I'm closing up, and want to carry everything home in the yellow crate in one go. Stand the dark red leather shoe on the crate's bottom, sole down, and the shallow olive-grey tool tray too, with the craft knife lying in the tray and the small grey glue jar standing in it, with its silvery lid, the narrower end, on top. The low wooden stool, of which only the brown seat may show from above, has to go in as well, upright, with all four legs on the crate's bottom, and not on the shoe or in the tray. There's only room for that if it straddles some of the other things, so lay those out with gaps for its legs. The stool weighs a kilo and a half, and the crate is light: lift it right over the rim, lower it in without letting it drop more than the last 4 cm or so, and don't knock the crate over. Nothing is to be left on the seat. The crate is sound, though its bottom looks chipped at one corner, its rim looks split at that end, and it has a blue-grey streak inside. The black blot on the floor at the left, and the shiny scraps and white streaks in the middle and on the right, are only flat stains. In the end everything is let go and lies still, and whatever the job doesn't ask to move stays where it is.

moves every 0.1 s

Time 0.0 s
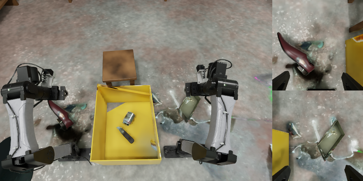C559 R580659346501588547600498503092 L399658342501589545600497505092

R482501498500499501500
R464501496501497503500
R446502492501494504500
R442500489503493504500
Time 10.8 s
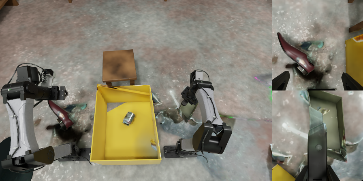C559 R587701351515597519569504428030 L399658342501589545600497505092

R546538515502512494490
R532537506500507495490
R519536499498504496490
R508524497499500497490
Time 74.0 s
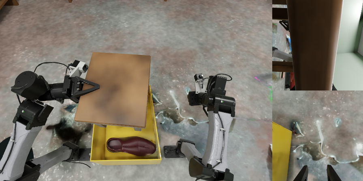C559 R577665340495583556600499509033 L471600315600495507495400492026

R498500504 L518529553498486499490
R499501502 L518529554499487500490
L518528556499487500490
L518529557500487500490
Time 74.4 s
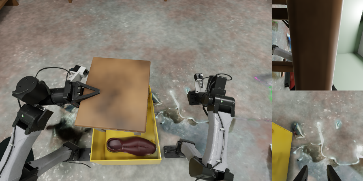C559 R576664340494582557599499511033 L471603313600496508496400494026

L518529556500487500490
L519529556500488500490
L519528555500488499490
L519526554501489499490
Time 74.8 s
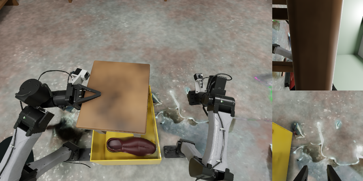C559 R576664340494582557599499511033 L471606312600497508497400496026

L518523554501489499490
L518518554502489499490
L518515554503489498490
L518515553503489498490
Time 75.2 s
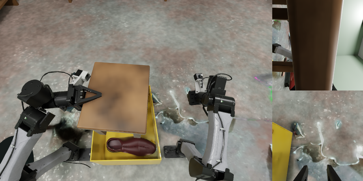C559 R576665340494582557599499511033 L471608312600497509498400498026

L518515553503489499490
L518515553503490499490
L517513552504490498490
L515508548504491498490
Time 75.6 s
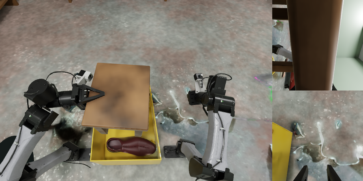C559 R576665341494582557599499511033 L473613317599500512500400501026

L512501541506492497490
L507491528509494496490
L503481512512497494490
L500473498515501493490
